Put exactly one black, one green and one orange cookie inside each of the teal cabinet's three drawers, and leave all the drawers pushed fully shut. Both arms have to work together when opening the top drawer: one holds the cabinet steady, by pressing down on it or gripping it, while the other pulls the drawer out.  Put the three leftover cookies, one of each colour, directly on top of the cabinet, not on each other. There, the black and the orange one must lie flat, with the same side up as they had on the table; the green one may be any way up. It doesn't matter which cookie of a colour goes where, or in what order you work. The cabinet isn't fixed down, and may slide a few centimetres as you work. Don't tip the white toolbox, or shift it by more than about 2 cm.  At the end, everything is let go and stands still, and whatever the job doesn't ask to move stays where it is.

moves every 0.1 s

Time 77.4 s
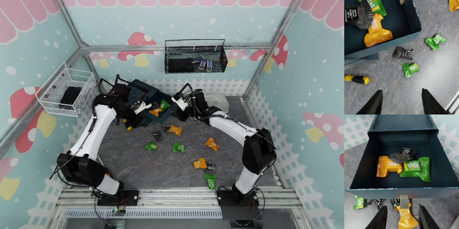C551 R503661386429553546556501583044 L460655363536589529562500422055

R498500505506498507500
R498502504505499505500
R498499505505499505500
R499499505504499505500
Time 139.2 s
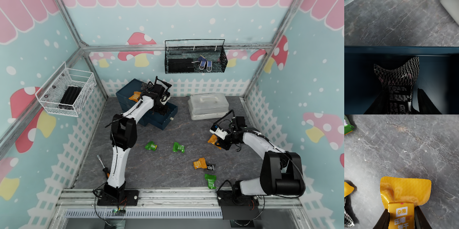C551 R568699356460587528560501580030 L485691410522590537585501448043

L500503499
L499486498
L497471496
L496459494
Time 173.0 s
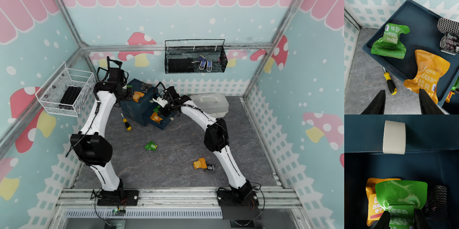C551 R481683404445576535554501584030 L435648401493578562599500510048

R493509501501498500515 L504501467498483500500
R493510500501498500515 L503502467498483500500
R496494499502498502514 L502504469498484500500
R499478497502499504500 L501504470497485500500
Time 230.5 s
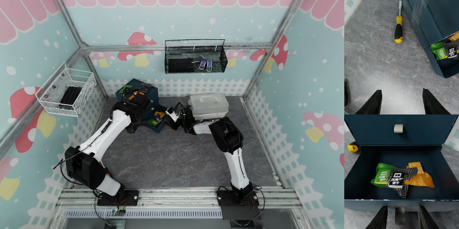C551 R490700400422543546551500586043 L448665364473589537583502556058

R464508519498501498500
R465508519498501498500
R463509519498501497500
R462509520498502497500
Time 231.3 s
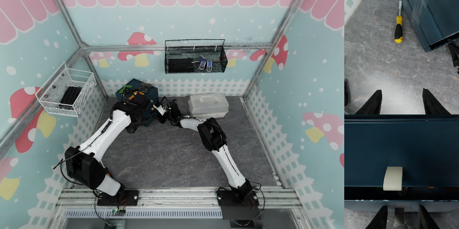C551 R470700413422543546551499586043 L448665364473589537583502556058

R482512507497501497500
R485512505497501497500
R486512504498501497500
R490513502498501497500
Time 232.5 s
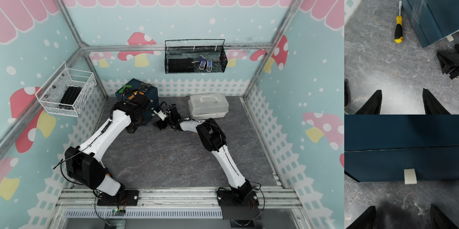C551 R474708406426552542551504586078 L448665364473589537583502556058

R522427495511500511500
R521425497512500512500
R522433492510499511500
R519457489506499507500
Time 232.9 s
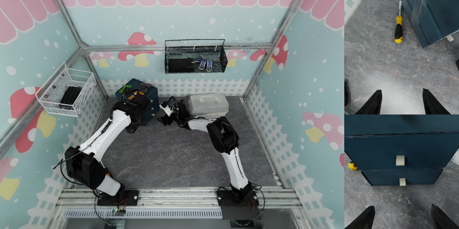C551 R482691404422542547552501585080 L448665364473589537583502556058

R510467493505499506500
R501475500505499505500
R502485500503499503500
R502487499
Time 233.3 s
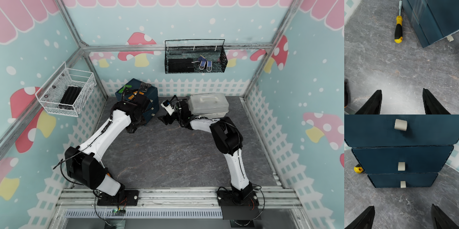C551 R483686403421538547552501586080 L448665364473589537583502556058

R502487499
R502488499
R501488500
R500490501
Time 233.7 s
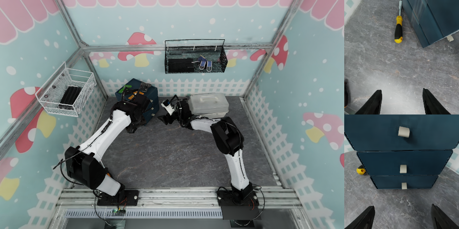C551 R483684402420537547551500586080 L448665364473589537583502556058

R501495501
hold
R501502501
R501502501
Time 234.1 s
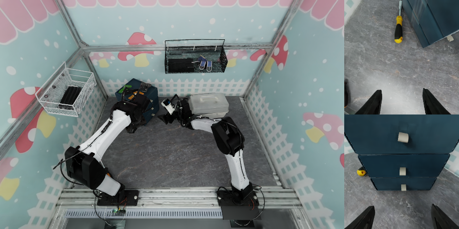C551 R483683403420536548551500586080 L448665364473589537583502556058

R500502500
hold
R500502500
hold
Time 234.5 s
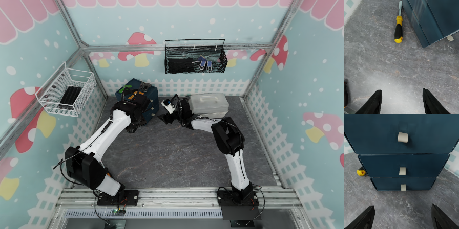C551 R483683403420536548551500586080 L448665364473589537583502556058

hold
hold
hold
hold
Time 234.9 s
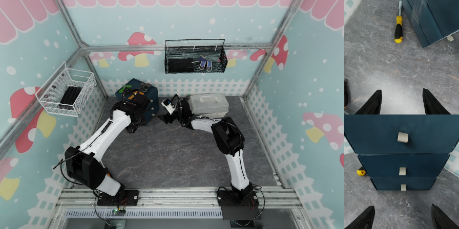C551 R483683403420536548551500586080 L448665364473589537583502556058

hold
hold
hold
hold
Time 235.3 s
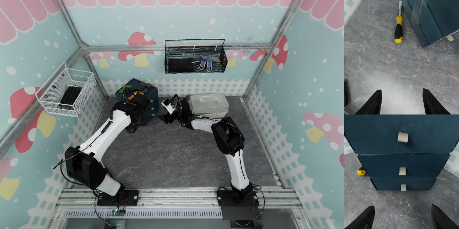C551 R483683403420536548551500586080 L448665364473589537583502556058

done
